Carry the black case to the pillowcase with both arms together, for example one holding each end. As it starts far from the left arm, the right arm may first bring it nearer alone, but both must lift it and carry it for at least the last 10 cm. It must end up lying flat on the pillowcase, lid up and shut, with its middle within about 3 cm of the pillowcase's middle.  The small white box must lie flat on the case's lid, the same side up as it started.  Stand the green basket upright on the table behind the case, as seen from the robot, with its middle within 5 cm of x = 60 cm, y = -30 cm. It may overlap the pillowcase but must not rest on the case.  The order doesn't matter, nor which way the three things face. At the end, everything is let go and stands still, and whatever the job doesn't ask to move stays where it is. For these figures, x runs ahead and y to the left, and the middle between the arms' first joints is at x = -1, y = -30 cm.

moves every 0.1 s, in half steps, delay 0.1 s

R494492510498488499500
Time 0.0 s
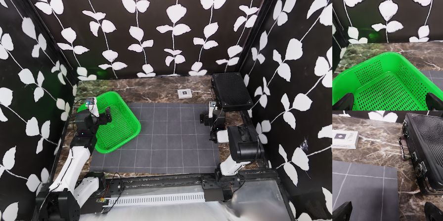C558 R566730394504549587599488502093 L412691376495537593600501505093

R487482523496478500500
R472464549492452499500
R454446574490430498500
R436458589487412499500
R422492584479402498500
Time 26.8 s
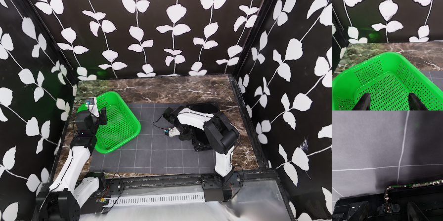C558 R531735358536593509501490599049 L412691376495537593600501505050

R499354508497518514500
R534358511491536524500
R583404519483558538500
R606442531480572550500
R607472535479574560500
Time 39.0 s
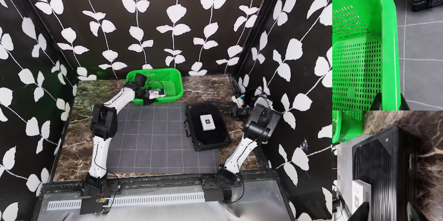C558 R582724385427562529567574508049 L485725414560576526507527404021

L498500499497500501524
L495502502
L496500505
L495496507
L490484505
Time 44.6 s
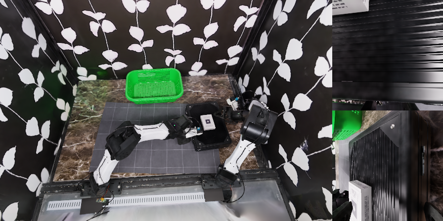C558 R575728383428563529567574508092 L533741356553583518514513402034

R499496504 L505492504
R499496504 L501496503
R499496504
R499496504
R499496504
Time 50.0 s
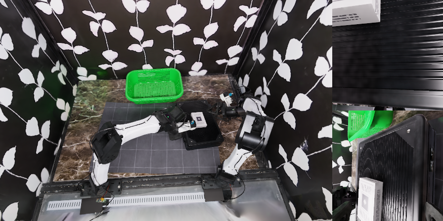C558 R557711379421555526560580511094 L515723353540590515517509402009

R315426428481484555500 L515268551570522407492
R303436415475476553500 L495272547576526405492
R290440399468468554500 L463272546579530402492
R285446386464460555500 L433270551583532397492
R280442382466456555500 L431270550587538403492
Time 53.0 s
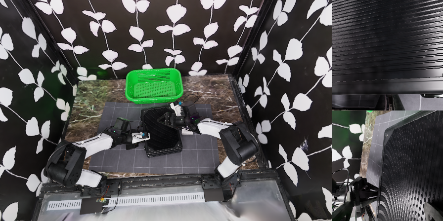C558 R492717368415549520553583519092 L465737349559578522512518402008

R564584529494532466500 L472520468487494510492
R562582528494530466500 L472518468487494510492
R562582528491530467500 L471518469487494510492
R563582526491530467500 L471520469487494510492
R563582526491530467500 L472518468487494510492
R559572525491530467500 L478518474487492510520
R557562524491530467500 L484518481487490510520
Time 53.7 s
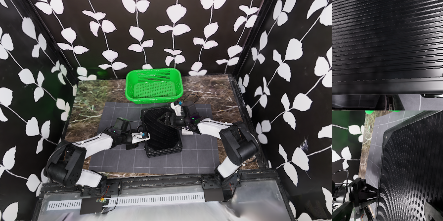C558 R493717369416550521553582520092 L465737349559578522512518402010

R551536522491530467500 L493514491488488508516
R542512519493528469500 L507506509494488504500
R543488517490520477500 L511504511497490503500
R541466520492512486500 L509502510499494502500
R543452527495504496500 L503498508
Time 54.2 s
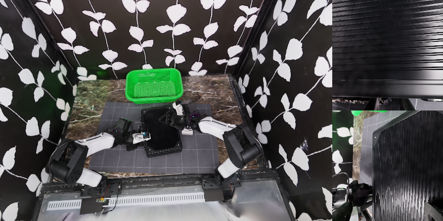C558 R496717369422559522562578511092 L464740348554582519517511402027

R547452529497500503500 L502496507
R540468524497498501500 L502494507
R531482514500498500500 L502494507
R521490512 L502494507
R516498515505502498500 L502494507
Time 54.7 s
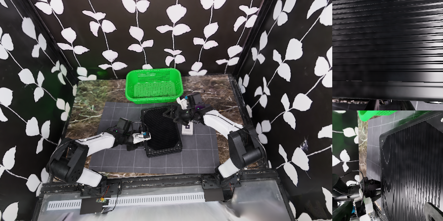C558 R501709371420558516559580508092 L464740348553582519518511402027

R514498520508504497500 L502494505
R516496525510506495500 L503494503
R514496529510508495500 L501496503
R516498530510510495500 L501496503
R513498527510508495500 L501496503
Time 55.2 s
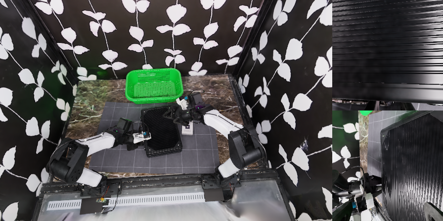C558 R501708369419557513559581508092 L464740349553582520518512402027

R509500521508506495500
R504500517508504497500
R502498511505504498500
R502500507
hold
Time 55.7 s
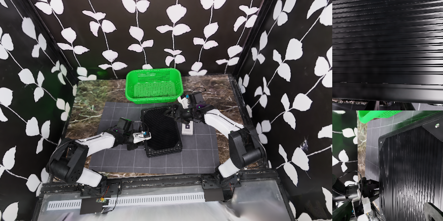C558 R503708372421559518561579509092 L464739349553582520518512402027

hold
hold
hold
L500500500500500500473
L500500500500500500473
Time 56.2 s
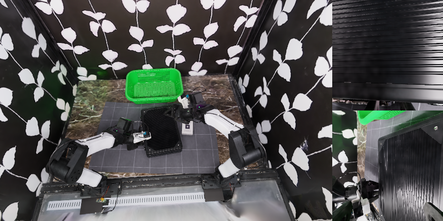C558 R503708373421559519561579510092 L464739349553582521518513403019

L501500498500500500490
L500500496500500500492
L500500496500500500492
L499500497500500500492
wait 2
L511478511506500496492
L521454523514502492492
L523432528515502499492
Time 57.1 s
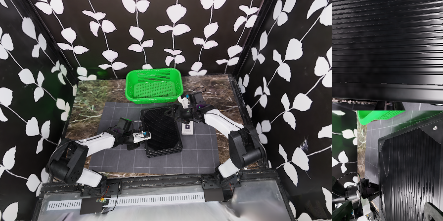C558 R503708373421559519561579509092 L464739349553582521519513403009

L526412534516502504492
L508414529512500513492
L489424524509498516492
L456432519508496518492
L431434518508494518492
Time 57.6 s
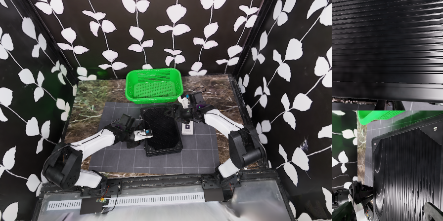C558 R503708373421559519561579509092 L463732348542588520517514402009

L409438514507496520492
L392440512507496522492
R487508499 L389440510506498524492
R477516499 L388442506506500524492
R451532505 L390458500506504517492
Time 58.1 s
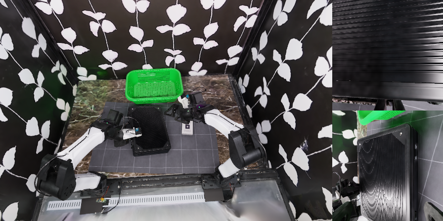C558 R502708373421558519561579509092 L446724347530594519518514403009

R431552506 L393474495505506510492
R418564507 L409482497507506505492
R418562511 L430486498507508503492
R423556511504506500500 L468486505508512497492
R425550512506506500500 L494484510509514493492
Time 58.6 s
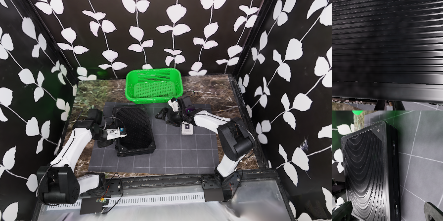C558 R489718372421559515561579509092 L426722344522596518520514403009

R429544511506506500500 L508484512510514491492
R432540508506506502500 L510484513510512491492
R446526511507506503500 L510484513509512493492
R459514512507506503500 L510486513509512493492
R475502514507506503500 L510486513509510493492
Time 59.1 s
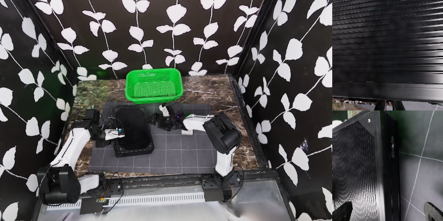C558 R477727371421560515561579508092 L425722344523596518519514403009

R484498513506506500500 L510486513509510493492
R489500511504504500500 L508486512509510493492
R491504507 L508486512508510495492
R492504505 L509488510506506496492
R492506503 L507488509506504496492
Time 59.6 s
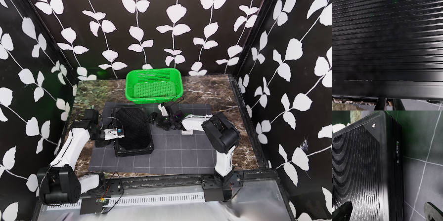C558 R476726372421558518560579509092 L425721345525595519516515403009

R495506502 L505490508
R495504502 L505492508
L504492506
L504494506
L504494506
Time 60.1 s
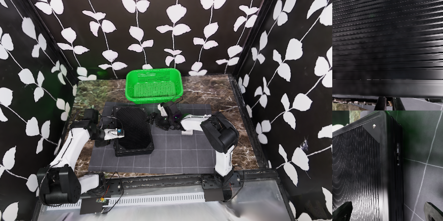C558 R475727373421559519561579509092 L425721345526595520514517402009

L504496506
L504496506
R494502500499498502500 L502496505
R486504499500498504500 L502496505
R470506501499494508500 L503496503
R457508500498490512500 L503498503
R455502500498490512500
R457498494498492512500
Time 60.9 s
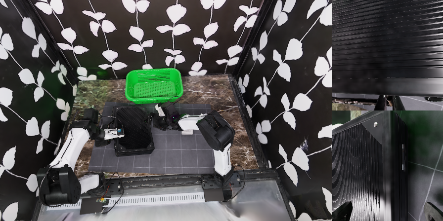C558 R470729373420557517559580510092 L426720345527594520514517402009

R467494491499494508500
R473492492500496506500
R481494493
R489496496
R494500498
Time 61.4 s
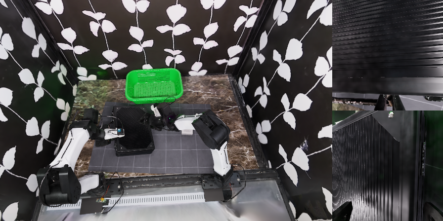C558 R464729372417554515556582511092 L426720345527594521515517403009

hold
hold
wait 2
R494502498494490500500 L496510505501498496492
R493504497487482499500 L493520508505500493492
R484494487482470502500 L497526507506502485492
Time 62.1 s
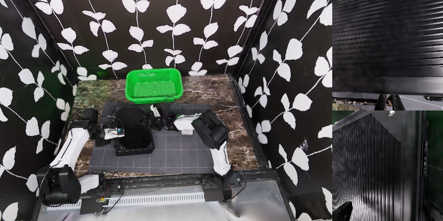C558 R463729373417554514556582511092 L426720346528594521515518403009

R480486473481460504500 L503534503505506481492
R470468450482456512500 L522526504507512477492
R461448429485454522500 L538516508509516476492
R448420407491450533500 L553504514513520473492
R433394390493442545500 L566496519517524466492
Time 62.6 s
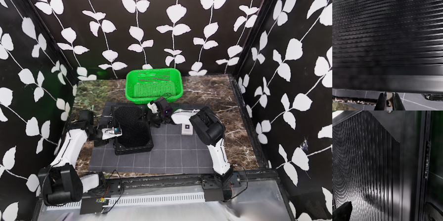C558 R462729375417556503555582512093 L424721347532591525519520404009

R426368387498438551500 L571492521520526465492
R419344383503434559500 L574488525522528461492
R419322389510434564500 L574478525522528461492
R418300395514434568500 L572468524523528462492
R420276392516434569500 L572446524523528462492
R422252390518434569500 L572424524525528463492
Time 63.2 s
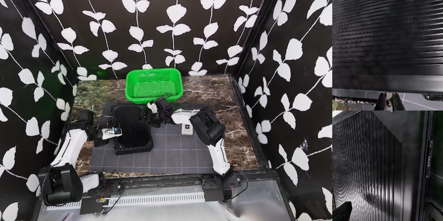C558 R462729375417556502555582513094 L424721347533591525519520404009

R423240389518434569500 L572412524525528463492
R428232388518434569500 L573410522523528464492
R429240384516434569500 L573426517521528463492
R432254381515434566500 L574442514517528462492
R431270379515434566500 L575460512514528463492
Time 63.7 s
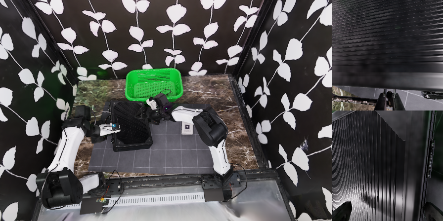C558 R461721376416554503554583514094 L424712349532590529519524405009

R431278379515434566500 L573468511514528463492
R430280381517434567500 L572472513516528463492
R430278383517436567500 L572472513516528463492
R429278384516436569500 L571472515516528463492
R429278384516436569500 L571472515516528463492
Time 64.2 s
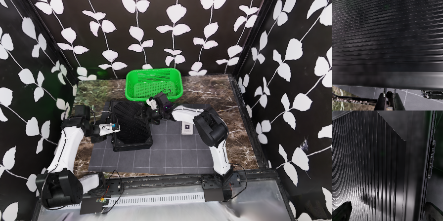C558 R461721376416555502555583513094 L424711349533590528519523404009

R429278384518436569500 L571472515516528463492
R429278384518436569500 L571472515516528463492
R435282380518436569500 L578476509516528465492
R441284376518434569500 L585482503514530465492
R457286367520434570500 L598486495515530467492
R474288361522434571500 L612492488516530470492
R502302361516434569500 L637490500520528471491
R518314370513434567500 L651486516523524473491
R533318382511436566500 L664494536518520475491
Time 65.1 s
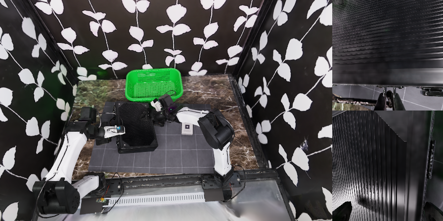C558 R469721372418557502556582511094 L433709345535589529515525404009

R538322390508436568500 L669504551513516477491
R536324392507436569500 L671494558518512477491
R529324391506434573500 L670476564525508475491
R512316391506432578500 L658466562528506477491
R506314395505434581500 L653460564533506476492
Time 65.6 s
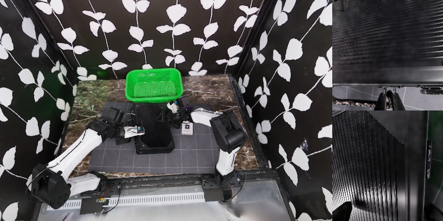C558 R492725372421561503561579505094 L456712346537590525514521403009

R498330394503434585500 L638484560534510474492
R498346394501434586500 L627508554532516474492
R488360392501432586500 L616518554534520468492
R484374393501432591500 L609524557536522467492
R480378391499430592500 L608514559540524464492
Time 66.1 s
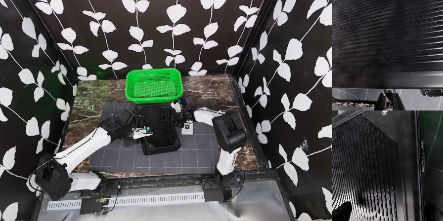C558 R496727374424564507564576506094 L461717344529593523519518404009

R479386389499430592500 L613496568545526462492
R481402388494432588500 L617454575554528450492
R482424386488436581500 L618420582564530441491
R485450385483440573500 L611410584570530431492
R488476386477444564500 L602404585575530424492
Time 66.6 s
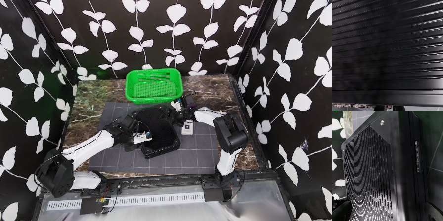C558 R496724375422562508563577508094 L459727341526595519523513404009

R490490387475446559500 L593414581576532420492
R484492391473450552500 L585424580577534425492
R459464407480458541500 L557448574568524436491
R454464409481462533500 L540468567564522446492
R453470411480466531500 L536486561559520452492
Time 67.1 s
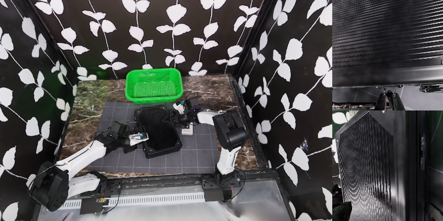C558 R500729373417556504556582513094 L462728343553579530525518405009

R454474414478468528500 L537496555553520456492
R455478416477470525500 L531498546545516466492
R458482419478472524500 L528492539539514472492
R468488434480478518500 L517494522528510483492
R475492448484482513500 L504512506515504495492
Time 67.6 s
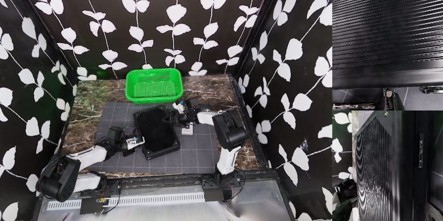C558 R499728374416555505555582516094 L460738344563570533528519406009

R484496457486488508500 L494522498509502504492
R496502473490494503500 L484532492505498510492
R494502472490494505500 L484530492504498512492
R493502469490492505500 L484530492504500512492
R493500469490492505500 L484530492504500512492
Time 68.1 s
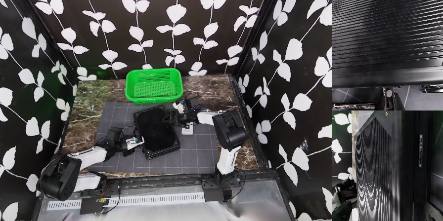C558 R499728375417555506555582516094 L460738344565568533529519406009

R493500469490492505500 L484530492504500512492
R493500469490492505500 L484530492504500512492
R493502469490492505500 L484530492504500512492
R493502469490492505500 L484530492502500511492
R494502472490492505500 L484530492502500511492
R494502472490494505500 L484530492502500511492
R501494475490494505500 L490522494501500509532
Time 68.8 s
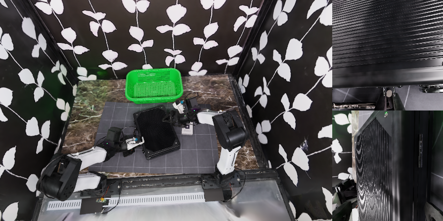C558 R499728375417555506555582516094 L460738344565568534529519406009

R509488478490494505500 L493512497502500507532
R533474483491496496500 L486494492496498505523
R557458490494502487500 L476484478490498505500
R578446492503514460500 L459464473487496506500
R594442502516526436500 L441460464484494509500
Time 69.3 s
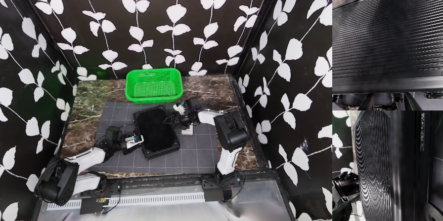C558 R501726370417556499556582512094 L461731347569562539529526408039

R603458506525536413500 L417470459470488516500
R610480504525542398500 L404486454457482522500
R615512502519546390500 L400492455446476524500
R627528509518550387500 L400492453442474522500
R631534517521550397500 L411500448443476521500
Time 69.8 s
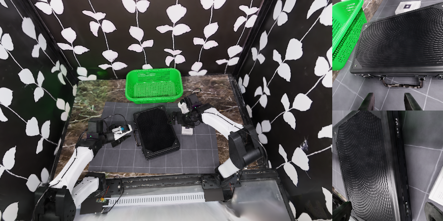C558 R511719366450585515586549511094 L447710352563560550539531413039

R626528523524548406500 L422506446444478517500
R606514531525540426500 L445528442447484514500
R588506532523534440500 L460540442449488510500
R571496534519526458500 L476550441455492510500
R556490533518520470500 L482552446458494507500
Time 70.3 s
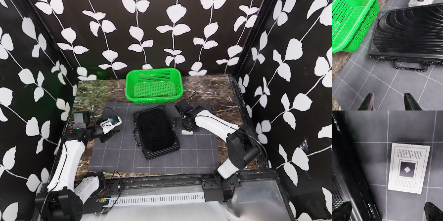C558 R523726364492597525600509498094 L436701353555567550547525415039

R546484531514516480500 L485552449463496507500
R540484530515514482500 L485548456467494509500
R537484527513512484500 L486546458467494509500
R534484528512510485500 L486546458469494507500
R531484525511510487500 L487542461471494508500
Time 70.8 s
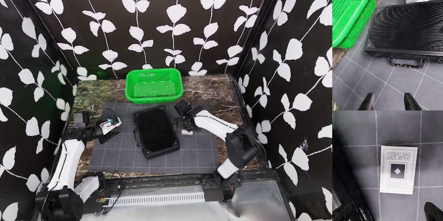C558 R526726365498596527600503494094 L435703351554570547547521414039

R524488520511508489500 L490534464476496506500
R521494512505506491500 L495528470479498505500
R514496508504504495500 L497522475484498502500
R507498505 L500514483489500500500
L502506490
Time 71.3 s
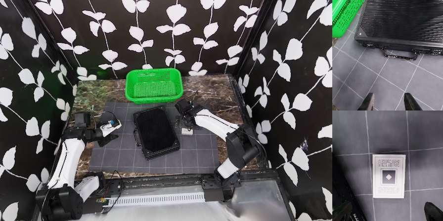C558 R529724368504595531600499491094 L434707347551576541548515414039

L502504494
hold
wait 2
R499512504
R499522508500500504500
R500548517501500509500
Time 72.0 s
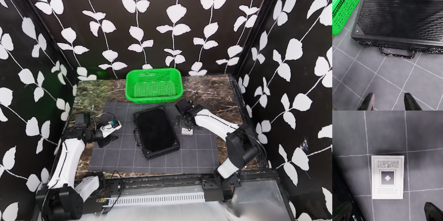C558 R529724368504595532600499490094 L434708346550577539548513413039

R501576520498498510500
R498586516497496507500
R491576518499494508500
R486554520502494507500 L501496503
R486542518502494507500 L501496503
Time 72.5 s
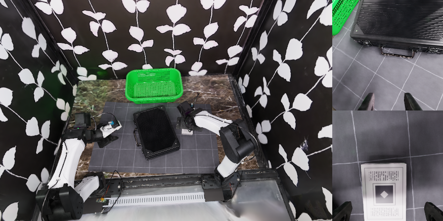C558 R531736372503595531599501488094 L434708346551577539548513413039

R489534511500494504500
R492530503499494504500
R497524497
R498520493
R499518491
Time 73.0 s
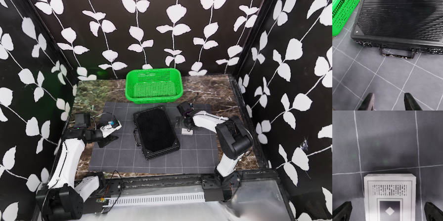C558 R529739375500594533599504488094 L434708346551576539548513413039

R500518489
R500518489496496500500
R500518489496496500500
R502516490
R500510494
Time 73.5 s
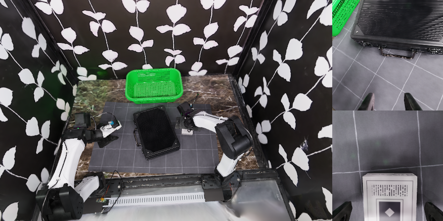C558 R529740374500595532599504489094 L434708346551576539548513413039

R499504497
hold
hold
hold
hold
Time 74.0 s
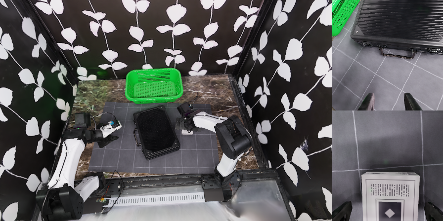C558 R529741374499595532599504490094 L434708346551576539548513413039

R501500498500500500460
R501500498500500500460
R500500500500500500460
R500500500500500500460
R500500500500500500460
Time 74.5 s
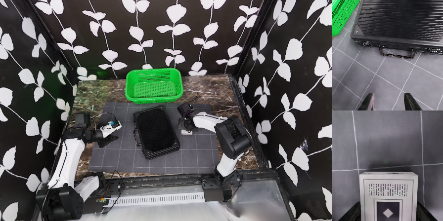C558 R529741374499595532599504490064 L434708346551576539548513413039

R500500500500500500460
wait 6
R500478500
R500456500500498500490
R500402500500494500490
R497350503502490501490
R459328501506482502490
